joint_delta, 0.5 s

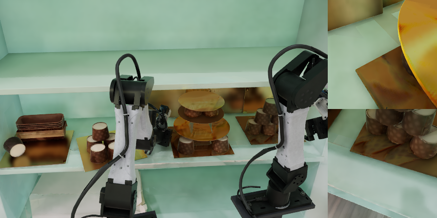R joints -87 80 53 -72 -51 -100, 142 -411 141, 77 14 -62, 17 -98 -1, 91. L joints -23 122 44 52 18 8, 426 -7 12, 68 -61 -41, -67 -74 0, 0. Camera -571 253 680, 85 -21 -48, -24 -97 0

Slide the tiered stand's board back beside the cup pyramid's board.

R500500500500500500501 L485511512489523510500
